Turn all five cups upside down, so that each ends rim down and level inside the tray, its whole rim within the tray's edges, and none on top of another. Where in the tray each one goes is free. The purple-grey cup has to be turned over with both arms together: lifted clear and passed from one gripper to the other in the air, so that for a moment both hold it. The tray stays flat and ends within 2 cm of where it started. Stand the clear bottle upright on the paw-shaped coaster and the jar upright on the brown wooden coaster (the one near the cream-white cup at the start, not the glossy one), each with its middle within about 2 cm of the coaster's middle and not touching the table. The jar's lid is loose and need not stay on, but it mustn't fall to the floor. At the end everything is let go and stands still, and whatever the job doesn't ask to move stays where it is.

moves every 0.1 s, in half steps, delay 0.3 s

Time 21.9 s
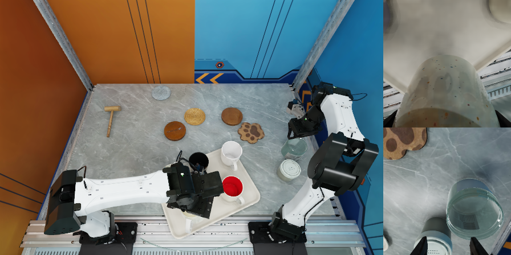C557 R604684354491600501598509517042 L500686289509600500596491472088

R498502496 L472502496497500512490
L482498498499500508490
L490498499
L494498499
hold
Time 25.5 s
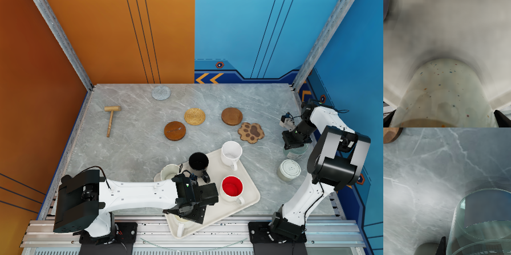C557 R604703353490599499598510515005 L494704288500600499596500473092

R489440507 L498392498
R483444507 L496386498
R475448510 L490386499500498502500
R477460508 L484414497
R461464519 L480438500499498508500
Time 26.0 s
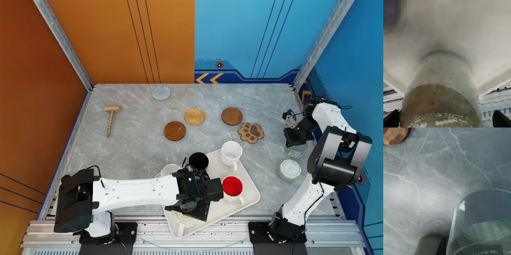C557 R603698354490599498598511516005 L498691289502600500596498473092

R446468531 L482456502501496510500
R430472546 L497464510503494508500
R422482551 L509474517506492505500
R431490542498506502495 L510486519507492507500
R435492540498508502495 L527496530511488507460
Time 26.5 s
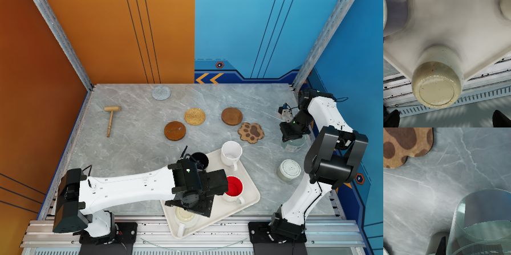C557 R596692359490600499598510518005 L500679290503600501597497474092

R437490539498508502495 L546498542512484505460
R435488544500506500495 L560502551516480503468
R431488544 L563506557518478502488
R429490542 L561504557520478502494
R435490540498506500495 L559502555520480500500
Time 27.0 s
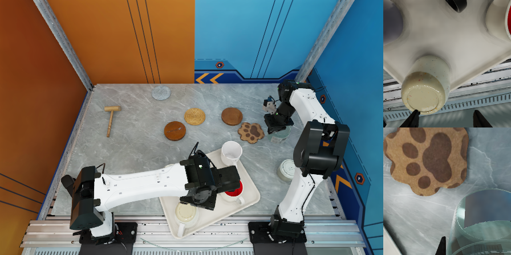C557 R583693369490599498598510518005 L509679295502600506598500480048

R454490526498506502495 L536500545514484503500
R461490519498506502495 L525500540512486503500
R467490513498506500496 L519498537512486505500
R465490517 L519500533510488505500
R463492515 L514500529510488505500
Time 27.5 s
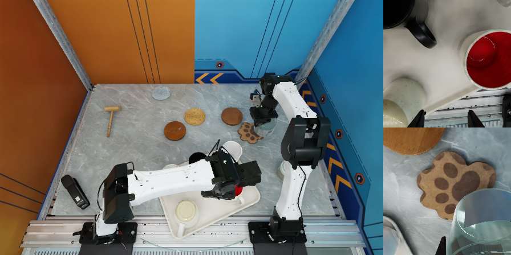C557 R572693376490599498598510518005 L522682303502599515599499489043

R469492511 L508502525508490505500
R479490510 L504498524506490505500
R483490507 L502498522506492505500
R481490508 L502498520506492505500
R479492508 L500500520506494505500
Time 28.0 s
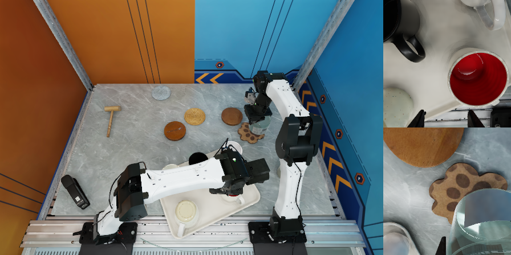C557 R567693380490599498598510516005 L528683307502598520600499495043

R479492508 L500500520506494505500
R482492505 L495498516504494506500
R488492501 L493496515504496506500
R492490499 L489496511502496506500
R492490501 L487496511502496506500
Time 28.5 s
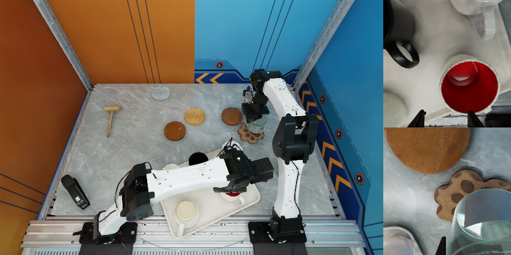C557 R564693381490599498598510516005 L530683309502597522600499497043

R492490501 L487496511502496506500
R492490501 L489496511502496506500
R492492501 L491498509502498506500
R496496498 L492500505
L494500501
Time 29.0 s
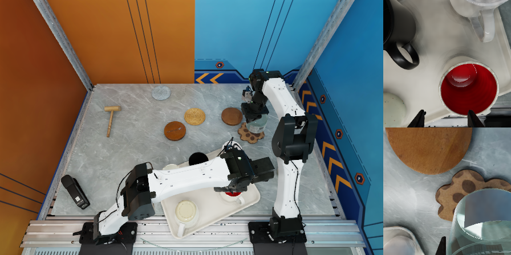C557 R564692381490599498598510515005 L530683309501597523600499498043

hold
hold
hold
hold
hold
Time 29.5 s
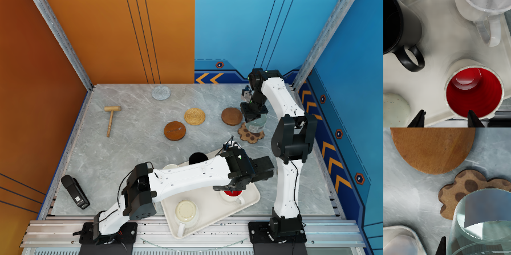C557 R563692381490599498598510515005 L529683310498597524600502499043

R500508500 L502514500
R500516498 L502528502
R500526498 L502552502
R500534496 L500568502
R498528500 L504566504
R498522502 L510556505501500490500
R498512504506500501496 L515538507503500488500
R499504506508500501496 L514530505503500488500
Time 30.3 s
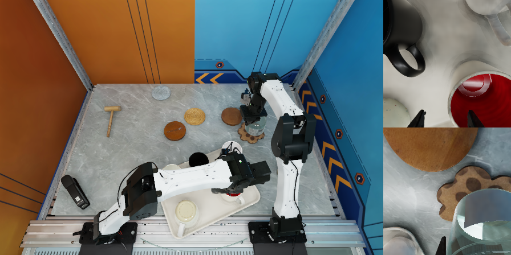C557 R563697379490599494598510515005 L527694310493597523600507499043

R499498506508500501496 L512516503503500488500
R496496504506500501496 L510510503501500490500
R498492504506500501528 L508500501501500492460
R498490502506500501528 L506494501501500492460
R498490502506500501520 L500494500500500496479
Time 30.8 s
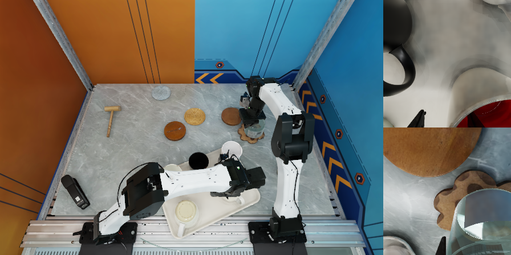C557 R563701380490599495598510515005 L527702310495597523600505499043

R498490500 L498494498500500496490
R498488500 L498494498500500496490
R498486500 L498494498500500496489
R498458504508500501500 L498472498
R497430506508500501500 L500450500501502494490
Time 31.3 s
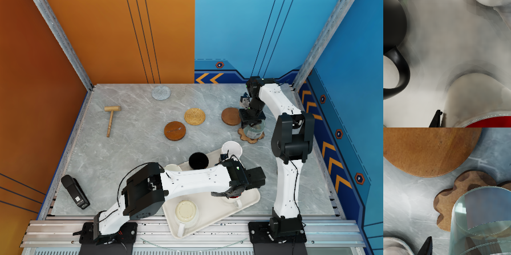C557 R563702380490599495598510515032 L528702310497597524600503499011

R496394502510502503500 L500410500501500492490
R496368496512506505500 L502372500503500488490
R494388480511510509500 L508348501504500482490
R494420470507514511500 L508344501506500477490
R495456470503514512500 L498358500504500480490
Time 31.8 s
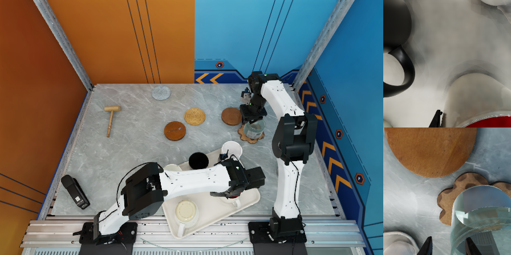C557 R563690382489599502598511515032 L527698310496597523600505499011

R493480466503520518500 L490376501500496474490
R491488463508526523500 L488390503493492466490
R487480465517532531500 L489408507489490459490
R486464477527536536500 L493424507486488451490
R483460487531538540500 L500442504486488447490
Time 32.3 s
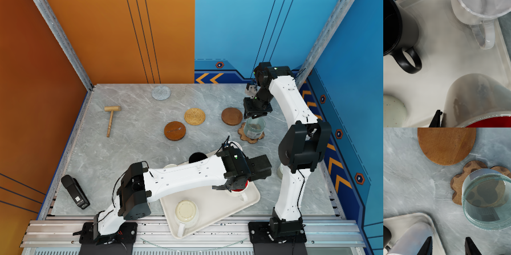C557 R560680374482598506598518507032 L528679311505597524600495500011

R481462490530536542500 L516448503485490441490
R479466490528534544500 L528444504487492435490
R479466490526532546500 L535438507486492431490
R479464488526530548500 L537432509490494427490
R477458488526528548500 L541428511492496424490
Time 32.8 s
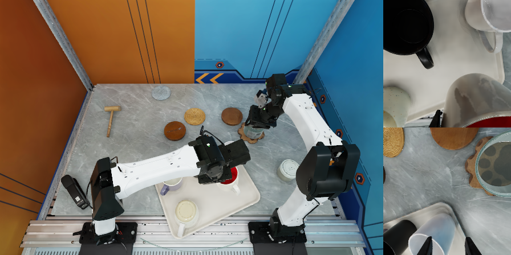C557 R558674362463589526590541487032 L519676313522596515596476513011

R477456486526526550540 L543424510494498424490
R476452482526524552540 L545420512495500422490
R476452480525520554540 L547416512497504422490
R476448478525516554522 L545412514499506420490
R474444474523512556512 L545406514501508420490
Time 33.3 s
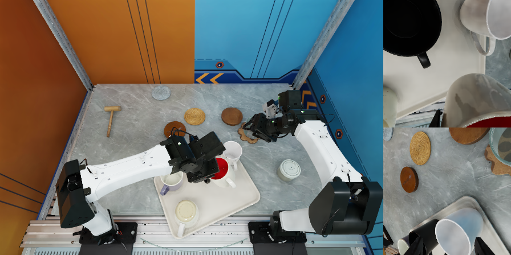C557 R555670354448574542574564478071 L516675315543590511587455522011

R475444470523508556500 L545400514505510417490
R475440464521504556500 L545394514509512417490
R473438460521498556500 L545388514513516415490
R472434454519492557500 L543384514517518414490
R472432448519486557500 L539378515519520414490
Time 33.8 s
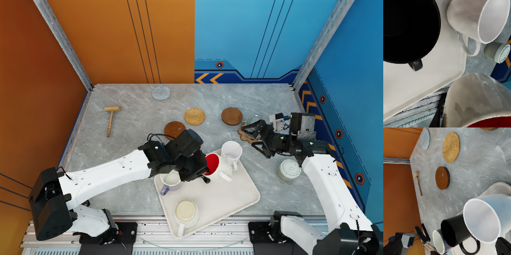C557 R551664344432550554546586479092 L514675318565575509570435529011

R471430440516480553500 L535374513523524416490
R470430434514474551500 L533368511529526415490
R476442452513478537500 L535370505530524427490
R476444450511474531500 L530370501532526431490
R475446446508470525500 L526368500535528433490
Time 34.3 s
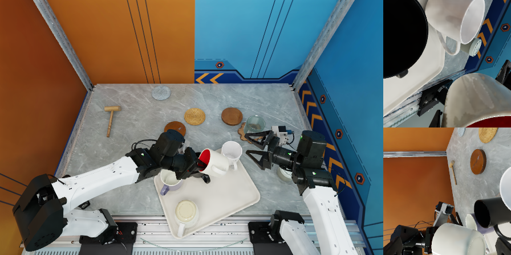C557 R546655331418520553515598487092 L513674322584553508549418530011

R480452448508472521500 L518376500535526437490
R476460456505474516500 L512380501539528437490
R475468466505478512500 L508382499543530434490
R482476481504486506500 L510392495539528445490
R479482492506490503500 L509400491538526451490
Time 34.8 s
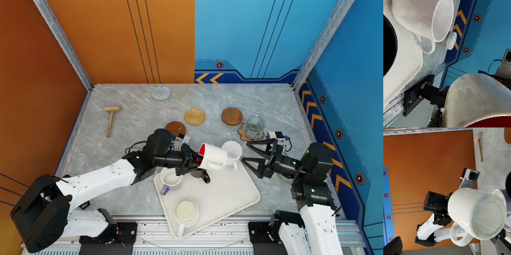C557 R541647320408503540500600491092 L513669324594534506531408523011

R478484500506496501500 L511406485537524457490
R476488504506498501500 L507412485537524461490
R481490512506502501500 L505420488533520465490
R485490515508504499500 L503424490531520467490
R487490517508506499500 L503428488532518469490
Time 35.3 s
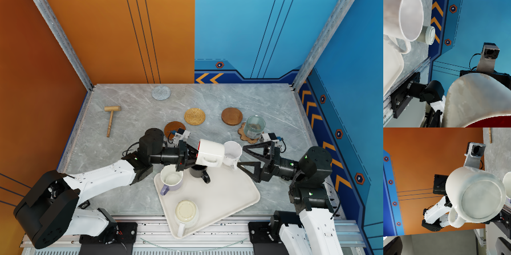C557 R535644315404501529497599489092 L513663326599516502516402513011

R487490517508506499500 L501432488532518471490
R488490519508506501500 L501434488530516473490
R494490519508506501500 L501436488528516476490
R500490520508506501500 L503438486526514476490
R502492518508508499500 L503442486524514478490
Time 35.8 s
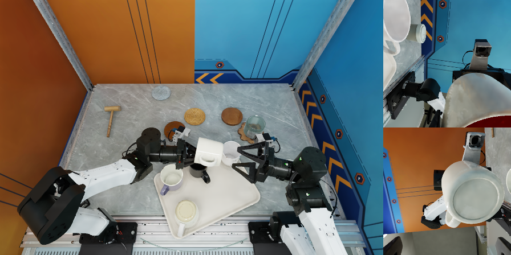C557 R532644315404500528497599489092 L512661326599510499510401508011

R501494516506506499500 L503444486524512480490
R501494516506506499500 L503444488524512480490
R501494514506504499500 L503448490523510482490
R501494512508504499500 L503454494521506484490
R501492508508502499500 L504462500517502487490
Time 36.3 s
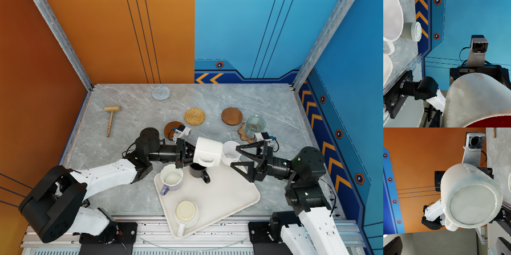C557 R532643316404500529497599490092 L512659325600506495506400505011

R500492504508502499500 L502468504513500491490
R500494500 L502476504509500493490
R500496500 L502484504506498496490
L502490504
L500498504
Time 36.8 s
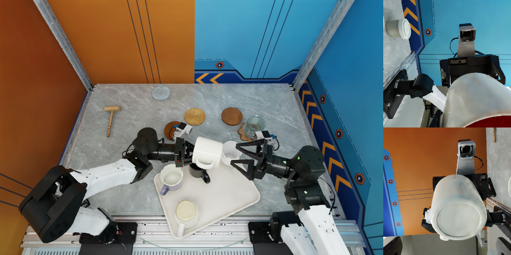C557 R532643317405500531497600492092 L512655324600501493501400498011

L500500504
L500500504
hold
R494500499
R488500499
R484502501500498500500
R484504505
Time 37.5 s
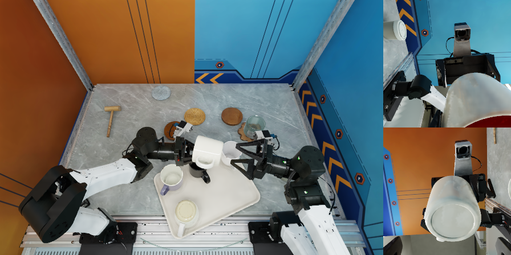C557 R532643317405499531497600493092 L512654324600500493500400496011

R487504509
R487506509498502500500
R485506509
R491506509
R489506509
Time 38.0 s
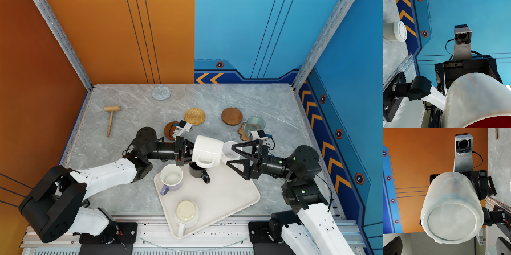C557 R528643317404499528497600493092 L512654324600500493500400496011

R489504511
R485504509
R485504511
R487502513
R487500513
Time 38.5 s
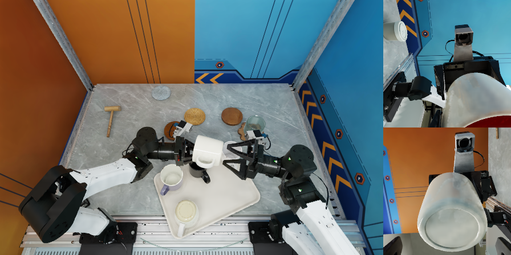C557 R525644317404500527498600493092 L512654324600500493500400497011

R485498513
R485496511
R485494511
R485492511
R485490511
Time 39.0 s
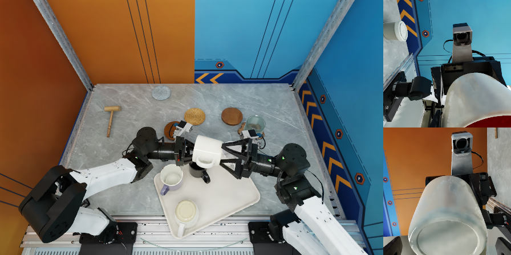C557 R521645319404501528498600491092 L512654324600500493500400497011

R485488511
R485488511
R485488511
R485488511
R485486511
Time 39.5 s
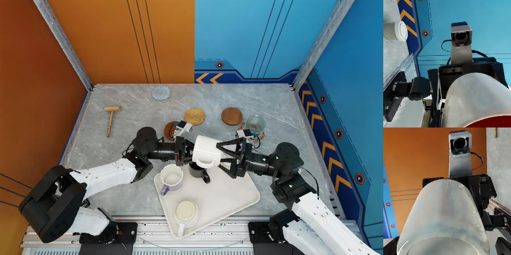C557 R518646320404501528499600491092 L512654324600500493500400497011

R491486511
R497488508
R501488506
R500488504
R500490504
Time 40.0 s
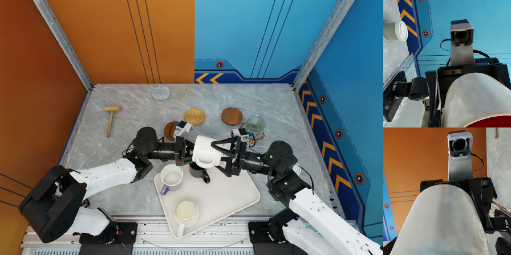C557 R515646321404502528499600491092 L512654324600500493500400497011

R500490502
R500494500
hold
hold
R500500500500498498460
